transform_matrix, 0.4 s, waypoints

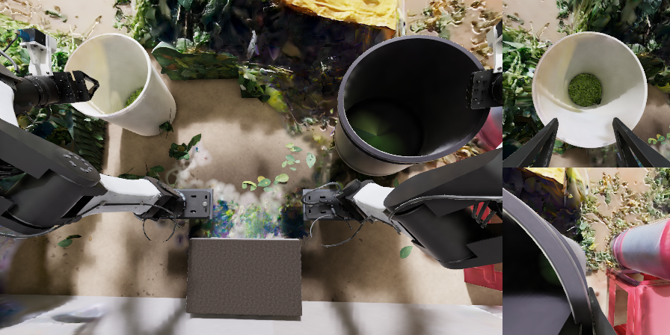R 240 -461 376, 40 -21 -89, 0 -97 23, 7. L 294 442 325, 54 -5 -84, 1 -100 7, 76. Camera 1 -15 864, 15 5 -99, 1 -100 -5
right matrix: 0.917 -0.004 0.398 0.240 0.088 -0.973 -0.212 -0.461 0.388 0.229 -0.893 0.376; gripper: 0.007
left matrix: 0.839 0.015 0.544 0.294 0.053 -0.997 -0.054 0.442 0.542 0.074 -0.837 0.325; gripper: 0.076

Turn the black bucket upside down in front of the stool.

right matrix: 0.882 -0.053 0.469 0.250 0.143 -0.917 -0.372 -0.454 0.450 0.395 -0.801 0.436; gripper: 0.000
left matrix: 0.827 -0.180 0.532 0.289 -0.102 -0.980 -0.173 0.401 0.553 0.089 -0.829 0.335; gripper: 0.079
